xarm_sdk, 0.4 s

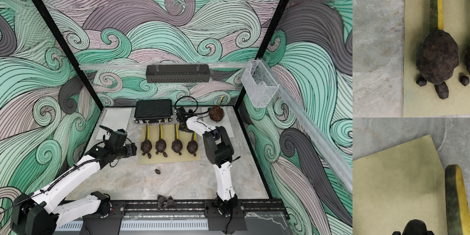R 466 -145 73, 47 -15 -87, -27 -96 2, 19. L 269 199 149, 56 -12 -82, 7 -98 20, 69. Camera -128 -67 880, 65 0 -76, -1 -100 -1
right.set_servo_cartesian([466.2, -145.3, 72.6, 178.4, -29.4, -14.8])
right.set_gripper_position(179)
left.set_servo_cartesian([268.7, 198.7, 149.0, 166.6, -32.8, 11.3])
left.set_gripper_position(636)

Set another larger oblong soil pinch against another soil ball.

right.set_servo_cartesian([401.4, -133.3, 109.6, 179.7, -31.7, -18.5])
right.set_gripper_position(131)
left.set_servo_cartesian([253.4, 217.8, 165.8, 161.8, -30.4, -2.2])
left.set_gripper_position(728)
